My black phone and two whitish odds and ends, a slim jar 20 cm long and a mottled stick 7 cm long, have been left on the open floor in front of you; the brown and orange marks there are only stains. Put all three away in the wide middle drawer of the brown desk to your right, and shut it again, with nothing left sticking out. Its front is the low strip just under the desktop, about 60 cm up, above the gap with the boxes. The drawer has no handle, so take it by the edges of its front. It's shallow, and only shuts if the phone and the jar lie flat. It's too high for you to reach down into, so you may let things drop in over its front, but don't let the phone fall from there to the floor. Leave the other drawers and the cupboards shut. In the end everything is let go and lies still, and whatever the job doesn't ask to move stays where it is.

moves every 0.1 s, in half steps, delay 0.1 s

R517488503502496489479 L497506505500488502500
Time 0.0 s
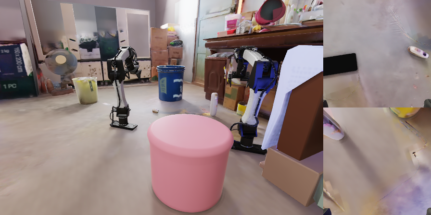C518 R630551521517588545593500464094 L445550588517587546593501464094

R536478508503492481479 L492512510498476502500
R567450512505484460489 L482524522501454504500
R599424519508478442500 L475532531503436504500
R616394522509472425500 L467540543505420505500
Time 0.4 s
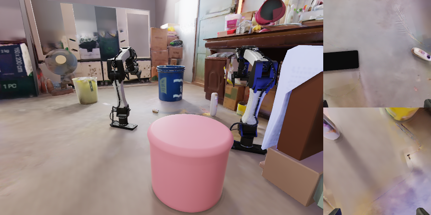C518 R635549521522587545595493468074 L444553589510588546597502474094

R624378520509468417500 L459542552509408506500
R619364517506466411500 L450550560513402506500
R614358514504468408500 L444560563516400507500
R600348514501468404500 L438568560520398509500
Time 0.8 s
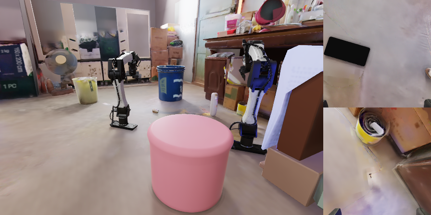C518 R651535523542574553591463481074 L439562595489588545599506513094

R592342514501470402500 L438570560522400510500
R581334512499474403500 L433580555524400512500
R575326509501476402500 L428586552527400515500
R562320505501480402500 L420600541528400517500
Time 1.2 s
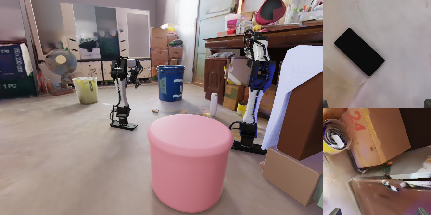C518 R663516525558554561570429496074 L431576603464585538583510556094

R553320501501482402500 L415608534530402521500
R540324499501486404500 L411616522531406523500
R532330498502488408500 L413620512531412525500
R518354499504492422500 L428614505528430521500
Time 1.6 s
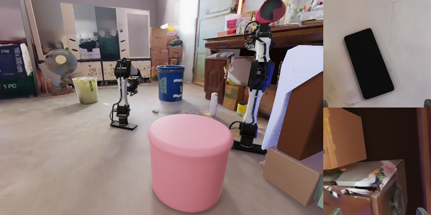C518 R670497525568529567535406505074 L420596608444579523550510586094

R509372496507494436500 L439606499526444520500
R503404495508496456500 L459578499521464516500
R501426492511496470500 L471556499517476515500
R499440492513498479500 L480528500510486512500
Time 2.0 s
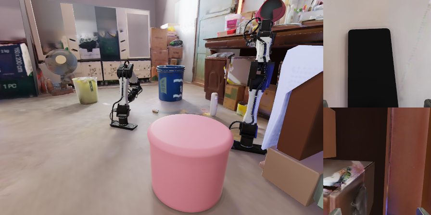C518 R673486526571514569510401509074 L413613608435574515526504596094

R497448494514498485500 L481512497506490511500
R497452492514498487500 L483504495502492510500
R497454492514498489500 L482504489498494511500
R497460492513500492500 L483504485496494511500
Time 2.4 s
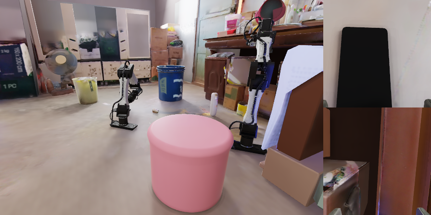C518 R673484526571510570506401508074 L413615610434573517523499597094

R497468492509500494500 L483504485494494511500
R497480494506500497500 L485504484494496509500
R500494500 L489502486495498505500
R503506504 L494500487494498503500
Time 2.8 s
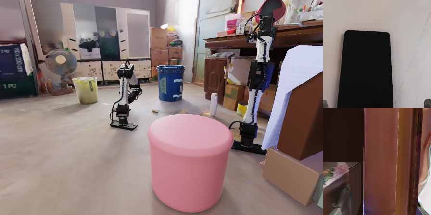C518 R672478525571503570502400502074 L411616610431571516522499598094

R503510504 L497498492
R503508504 L499498496
R503508504
R502508502
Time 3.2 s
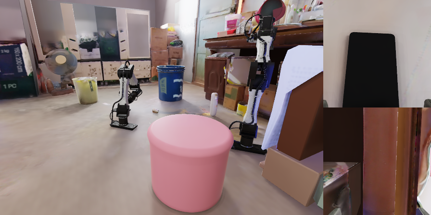C518 R672478525571503570502400502074 L411616608430570514521501598094

R500506502
R500504498
R500504500 L501498504
R500504500 L501498506
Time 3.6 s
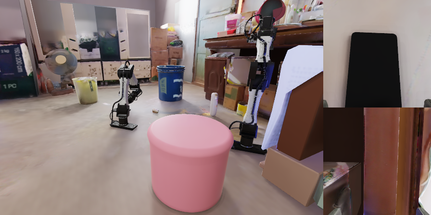C518 R673479525571504570502400503074 L410616608430570513521502598094

R500504500 L503498506
R500504500 L503498506
R500504500 L503498504
R500504498
R500504500
R500504500
R500504500
R500504500
hold
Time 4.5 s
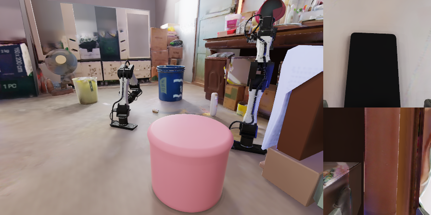C518 R673479525571504570503400503074 L410616608430570513521502598094

hold
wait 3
R509500506 L502506498
R517500515 L501512496
R534498528 L502526489
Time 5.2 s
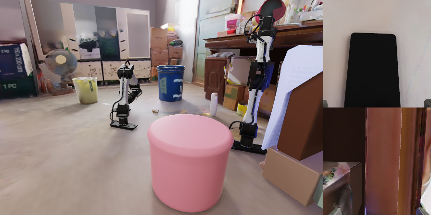C518 R673479525571505570503400504074 L410616608430570513521502598094

R544494539 L503538485
R548492542 L501550484
R544494543 L502556487
R535494536504494497500 L503552493
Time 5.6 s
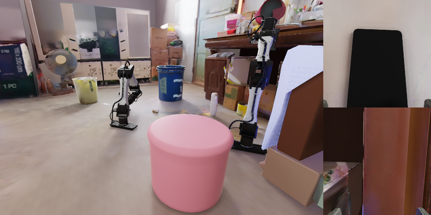C518 R681480531572506569504400504074 L410619606430570512520503598094

R528492532504494497500 L503548495
R523488526504496497500 L504540497
R521482527506496497500 L504536497
R521494525 L503530495
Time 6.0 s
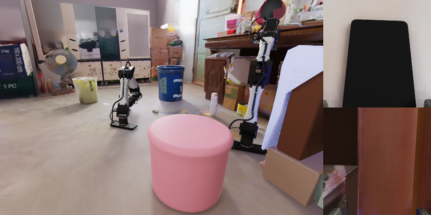C518 R686479536571505570503400503074 L410624606430570512520503598094

R518506523 L503526495
R511504514 L503522493
R503494506 L503520493
R500492500502498500460 L503518491500502500460
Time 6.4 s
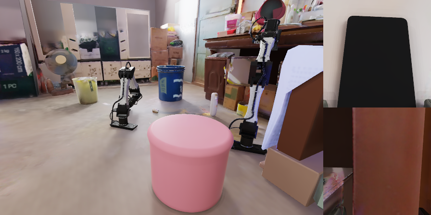C518 R689479539571505571503400503074 L410625607430570513520502598094

R500496500500498500460 L503518491500502500460
R502502502500500500460 L503518491500502500460
R502502502500500500460 L502518489498502500460
R502502502500500500460 L502518487498500498460
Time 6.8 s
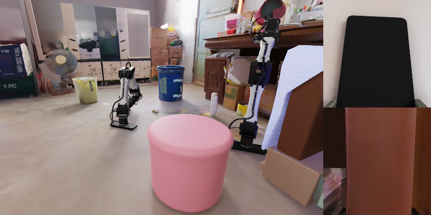C518 R689478539571504571503400503058 L410625607430570514520501598074

L502518487498500498460
R494502499 L502498487
R487502496 L502478489
R474502490 L502448489
R460502483 L502420489
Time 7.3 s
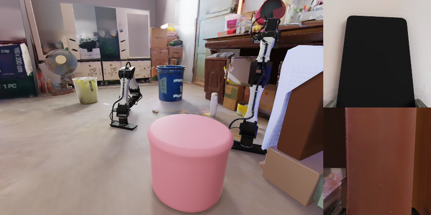C518 R689478539571504571503400502058 L410625607430570514520501598074

R453502478498500500490 L501398492
R433502469498498502490 L500382502
R418502462 L498382502
R425502465 L497406496
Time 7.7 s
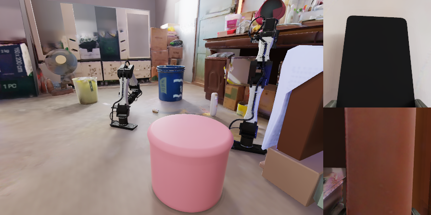C518 R683478536571503571502400502058 L411615606431571513520502598074

R418502462498496500490 L499434492
R414504461 L498456490
R418504462 L497464494
R416504460498494500490 L498464500507500503490
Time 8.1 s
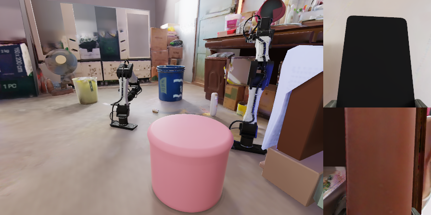C518 R672478531570503571502400502058 L411610605431571511520504598074

R414504461498494500490 L499464504507500503490
R420504464498494500490 L499464504509500503490
R416504460498494500490 L499466506508502501490
R414504461498492498490 L499472506506502501490
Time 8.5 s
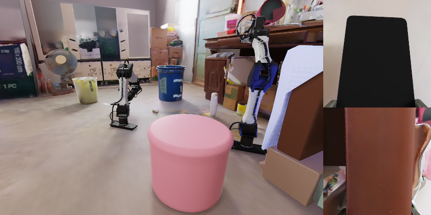C518 R661478526570503571503400502058 L411608605431571511520504598074

R423504465498492498490 L499484504
R420504464498492498490
R421504466498492498490 L498504498
R427504466498492498490 L498504498
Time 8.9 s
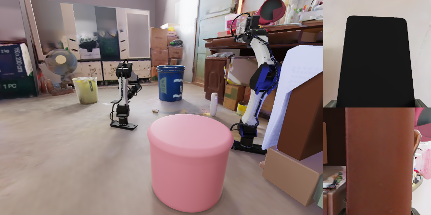C518 R649478521569503572503400502058 L411605606431571514520501598074

R435504469497492496490 L498504500
R444504473497492496490
R451502476497492496490
R458502479497492496490
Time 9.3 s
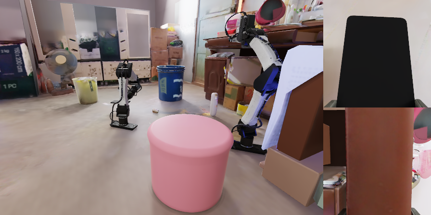C518 R639478517568503573503400502058 L411605606431571514520501598074

R466502482497492496490
R473502487497492496490
R477502488497492496490
R477502488497492496490
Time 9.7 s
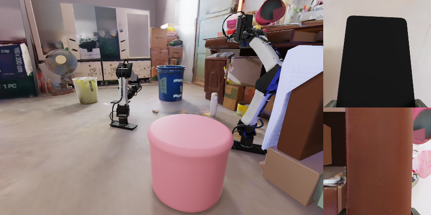C518 R635478515568503573503400501058 L411605606431571514521501598074

R475502486497492496490 L500504498
R475502484497492496490 L500504500
R477502486497492496490 L500504500
R484502489497492496490 L500504500
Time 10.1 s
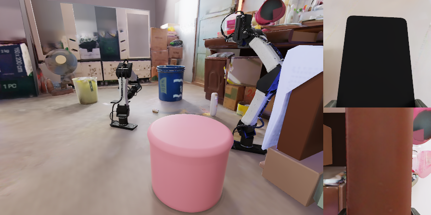C518 R633478514568503573502400501058 L411605606431571514521502598074

R488502490497492496490 L500504500
R490502492497492496490 L500504498
R490502492497492496490 L500504500
R490502492497492496490 L500504500
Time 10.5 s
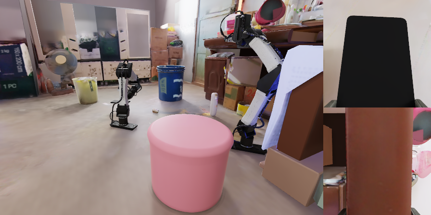C518 R632478514568503574502400501058 L411605606430571514521502598074

R491502494497492496490 L500504500
R495502493497494496490 L500504500
R497502494497496496490
R495502495497496496490
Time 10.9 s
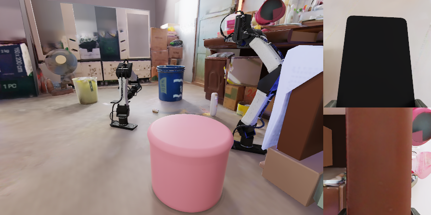C518 R631478513567502574502400501058 L411605606430571513521502598074

R495502495495496497490
R497502494495496497490
R497502494495496497525 L520490511503508495490
R495502495495496497525 L541478523504520491490
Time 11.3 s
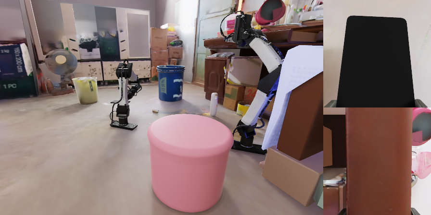C518 R631478513567502574502400501059 L411605606430571513521502598074

R482502493497490496522 L583452542507540482490
R476502492498488498500 L617426560511556474490
R455504496500478502500 L647400569518570462490
R440506505501472506500 L662380566523576457490
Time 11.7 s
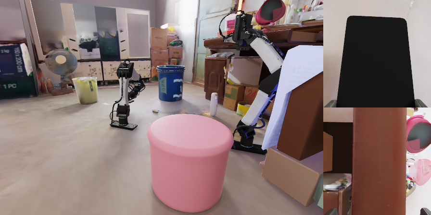C518 R627478513560502580501400502082 L422603610437574524539504592074

R429516521501464518513 L670374553520582456490
R425524534501458530513 L678378541518586456490
R425534544499454549507 L682382528517590458490
R420546551495448560500 L686380515519592458490
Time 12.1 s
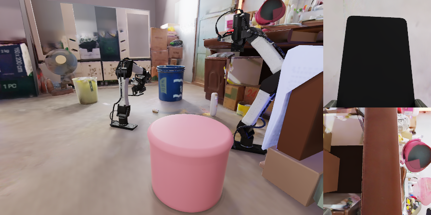C518 R616479515542505590507400502094 L446589617463580547571491570074

R420554543486448570500 L687372503523594457490
R424558532481450577500 L688362495526594455490
R424552518476452582500 L688354484530596452490
R422550508472454582500 L688346474532598452490
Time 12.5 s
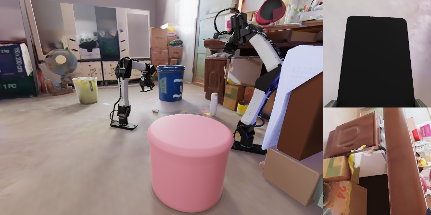C518 R604485520514519597534407513094 L471579615495582557592481535074

R419542502468456583500 L688342460534598451490
R414540499464458584500 L686334450535600449490
R410532498460458584500 L682328437537600447490
R408528496458458583500 L676322426539602444490
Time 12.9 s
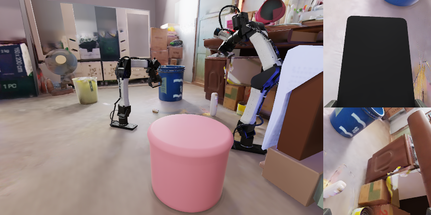C518 R594489520483532593560428536094 L494568608529578555595469494074

R404518497456460581500 L667318413543602444490
R400512500453460580500 L661316402542604442490
R403504505453462576500 L651314389544604439490
R408504510450464572500 L643312383544604437490
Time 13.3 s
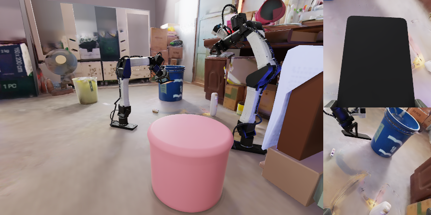C518 R581492519452537579570462560094 L515556597559569542579460454074

R427500511456470559500 L634318374546606437490
R441498509462476550500 L625322368545606435490
R465494506475486533500 L615334361545606435490
R482494503485494521500 L604346357543606435490
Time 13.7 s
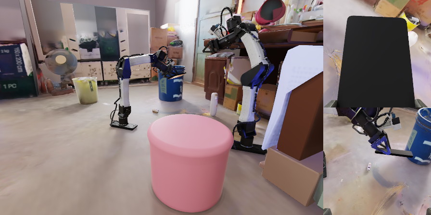C518 R570493520431536563566493575094 L532542581582553520546458422074

R494494511492500514500 L589354354543608433490
R499496516494502509500 L577354352542608431490
R501496518495504507500 L560358349542606427490
R504496520497504507500 L548362347541606425490
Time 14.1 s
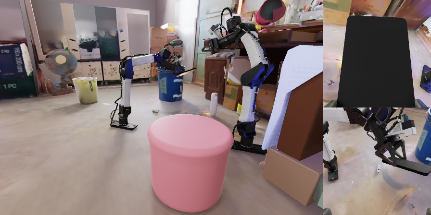C518 R568492519427535559563500578094 L545534564591539489504464407074

R503498516497504505500 L530374350539604424490
R502498512 L519382356537602424490
R497498509 L502394378532590429490
R499496506 L491404396527578436490
